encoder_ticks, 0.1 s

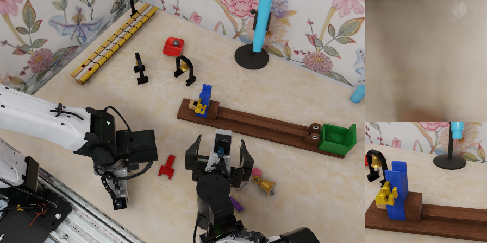R joints 53 100 26 65 30 3, 315 -30 123, 92 38 -13, 39 -92 2, 93. L joints -49 86 41 -45 -20 90, 188 179 16, 26 23 -94, -66 75 0, 23. Camera -7 -140 714, 46 30 -83, 54 -84 -1
2652,3183,2344,2792,2384,2087,93,1495,3022,2519,1532,1822,3073,23

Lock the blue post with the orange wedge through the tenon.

2651,3176,2347,2785,2382,2087,93,1540,2977,2582,1450,1896,3105,0
